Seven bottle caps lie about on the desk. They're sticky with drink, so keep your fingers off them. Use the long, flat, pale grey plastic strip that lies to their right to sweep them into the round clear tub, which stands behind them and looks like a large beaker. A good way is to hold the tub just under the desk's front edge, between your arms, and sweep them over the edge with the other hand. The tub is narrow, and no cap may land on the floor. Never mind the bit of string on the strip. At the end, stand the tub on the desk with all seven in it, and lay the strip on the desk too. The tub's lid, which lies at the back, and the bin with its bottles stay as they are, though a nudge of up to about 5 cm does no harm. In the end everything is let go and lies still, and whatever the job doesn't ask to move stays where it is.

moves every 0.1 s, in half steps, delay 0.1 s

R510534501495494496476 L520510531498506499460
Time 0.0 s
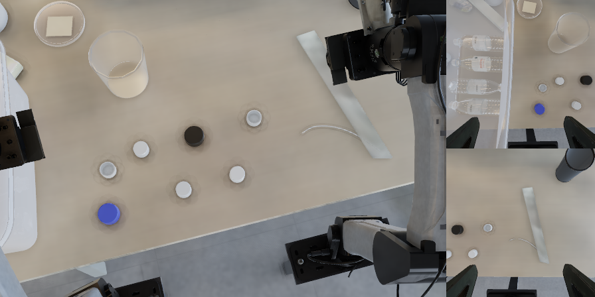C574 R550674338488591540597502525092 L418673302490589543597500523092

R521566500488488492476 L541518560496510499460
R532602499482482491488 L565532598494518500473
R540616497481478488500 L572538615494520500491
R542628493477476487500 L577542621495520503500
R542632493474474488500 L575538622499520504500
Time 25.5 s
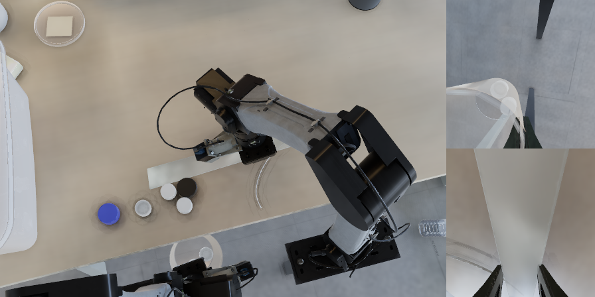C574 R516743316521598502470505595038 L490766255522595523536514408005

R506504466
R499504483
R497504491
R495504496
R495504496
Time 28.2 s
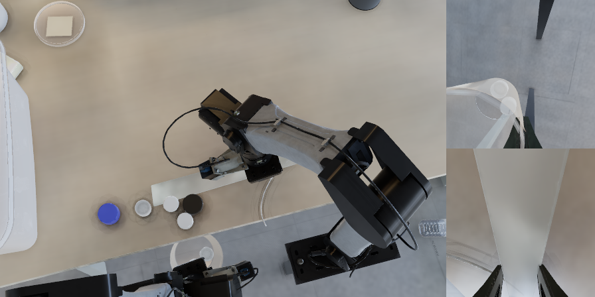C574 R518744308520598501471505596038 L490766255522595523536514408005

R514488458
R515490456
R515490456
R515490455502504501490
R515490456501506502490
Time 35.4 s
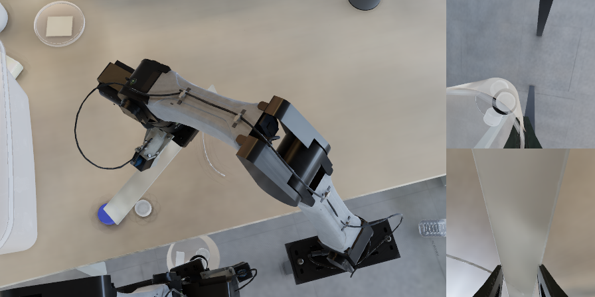C574 R474735330522597514423508564038 L488766254520595522536514408005

R409520525492498506490 L496502499
R420520518494498507490
R441518510493500508490
R455518505495500509490
R481518494493502508490
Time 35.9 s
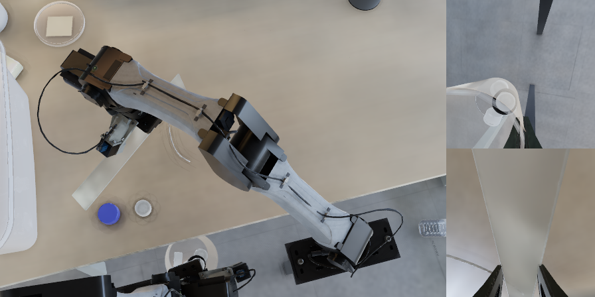C574 R461740336520597515422506562038 L487766254520596522536514408005

R496522484495502509490
R507526477492498506490
R514510473493492504490
R501492488495476503490
R491496495492462500490
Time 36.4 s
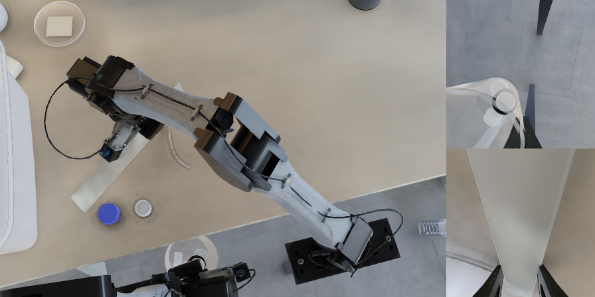C574 R462746334518597514421506562038 L487766254520596522536514408005

R479498502492448500490
R469498507493440502490
R476492505495444503490
R487488500495450503490
R515492490495466503490
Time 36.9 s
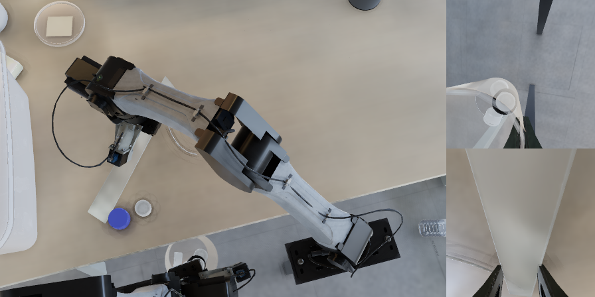C574 R459746335514597518407506537038 L487766254520596522536514408005

R539490482493480502490
R559490476494496500490
R568490476493506502490
R549488477493506502490
R532488482493506502490
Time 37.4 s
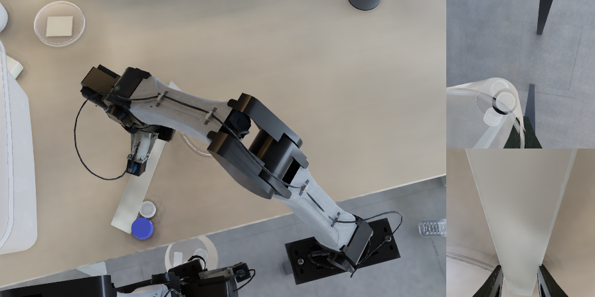C574 R468746331513597519405507532038 L487766254520596522536514408005

R515488492494506505490
R507488496494504505490
R505488497494504505490
R504488499494504505490
R504488499494504505490
R504488499494504505490
R502488501494502507490
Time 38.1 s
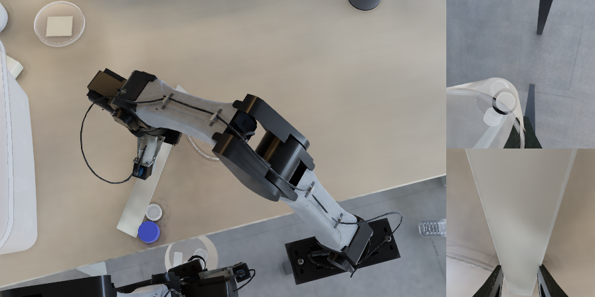C574 R469746330514597519406507533038 L487766254520596522536514408005

R502490501496502505490
R500490500
R499492498
R498494499
hold
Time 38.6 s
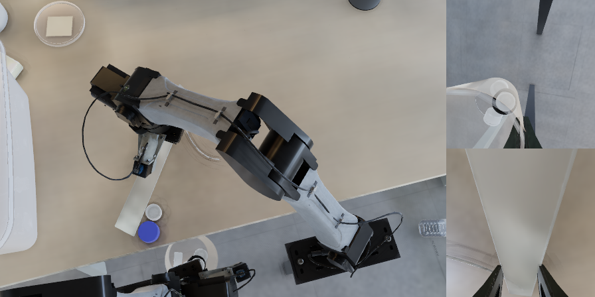C574 R469744330512598517406505534038 L487766254520596522536514408005

hold
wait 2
R501492498511500499490
R502484494520500497490
R517486492517502499490
R526492491513502500490
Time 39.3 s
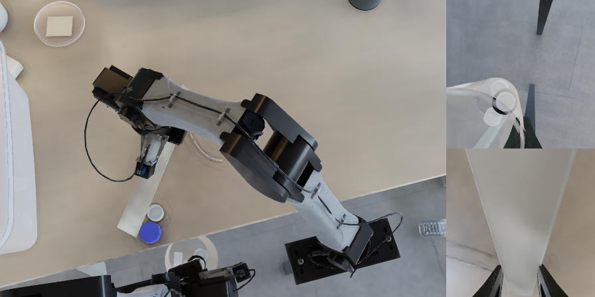C574 R472743329512597520406504535038 L487766254520596522536514408005

R539498487507504498490
R548502487505508497490
R550502488504512499490
R550502486504516499490
R552502486504522499490
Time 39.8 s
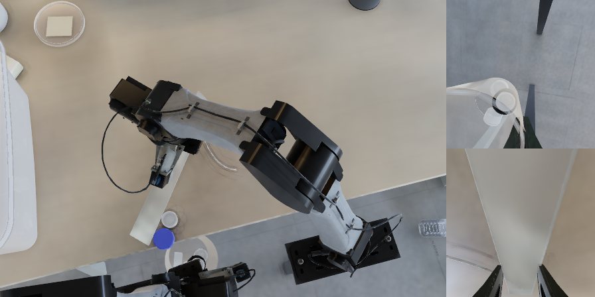C574 R481742324513597520408505539038 L487766254520596522536514408005

R554504487506526500490
R552504486506526500490
R553504484506528500490
R551504484506528500490
R549506481504528499490
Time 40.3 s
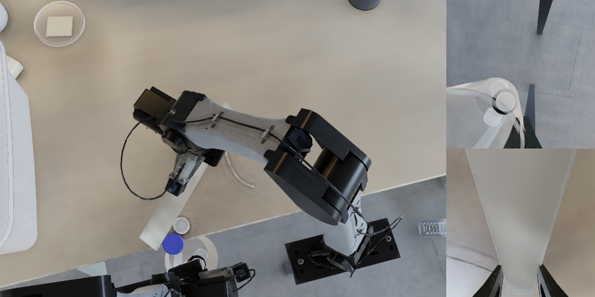C574 R492742319516597518415504552038 L487766254520596522536514408005

R547506481504528499490
R548506479504528499490
R547506474504528499490
R544506471504528499490
R543506467504526499490
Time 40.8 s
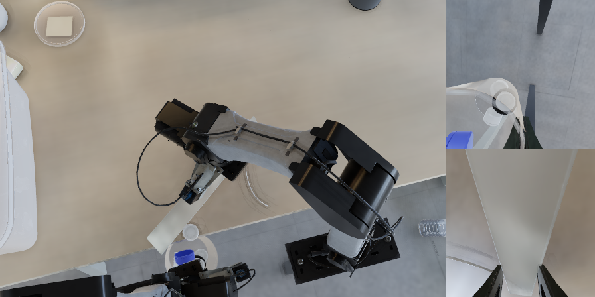C574 R503742312520597516425505566038 L487766254520596522536514408005

R542506464502524499490
R540506462502522499490
R536506463502518499490
R526510470501512496490
R516514480499506496490
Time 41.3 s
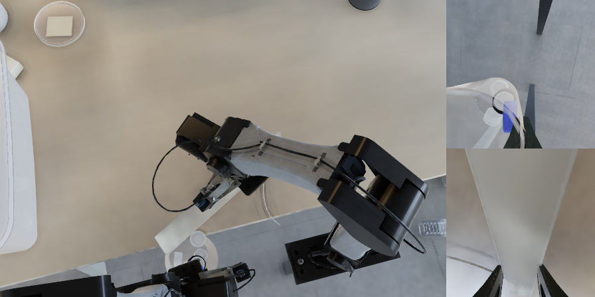C574 R512742306521597515434503575038 L487766254520596522536514408005

R508514488
R502510492
R497508495
R495506496
R497506497
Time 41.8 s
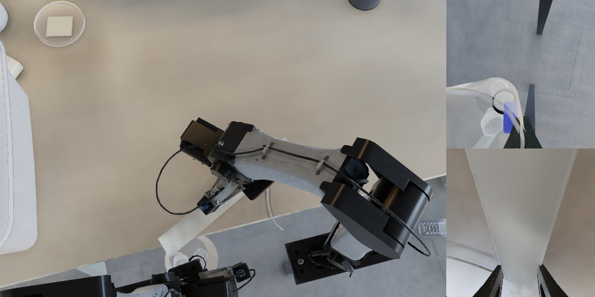C574 R513743305523596514436504577038 L487766254520596522536514408005

R497506497
R497506495
R499506496
R501506498
R502506501
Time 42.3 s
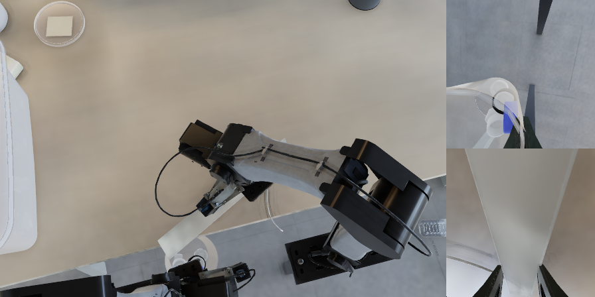C574 R513743304523596514435504576038 L487766254520596522536514408005

R502504501
R502504501
R502504501
hold
hold
hold
